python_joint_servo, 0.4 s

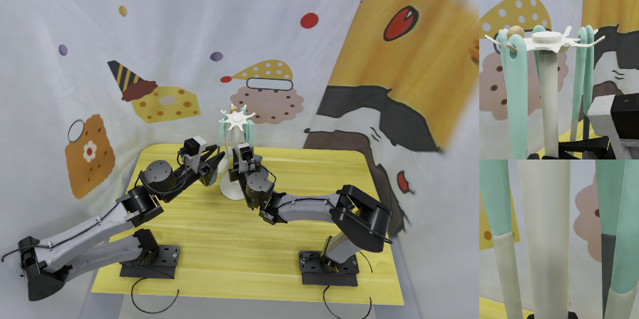R joints 63 91 42 51 43 -1, 294 17 254, 94 34 2, 34 -94 -1, 19. L joints -52 45 39 6 -8 -1, 225 73 351, 73 -69 0, -69 -73 0, 30. Camera -165 0 926, 54 1 -84, 4 -100 1
right.servo_j([1.093, 1.580, 0.729, 0.897, 0.752, -0.021])
right.gripper.move(0.019)
left.servo_j([-0.903, 0.782, 0.683, 0.106, -0.136, -0.010])
left.gripper.move(0.030)

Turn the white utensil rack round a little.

right.servo_j([1.081, 1.579, 0.723, 0.909, 0.852, -0.055])
right.gripper.move(0.007)
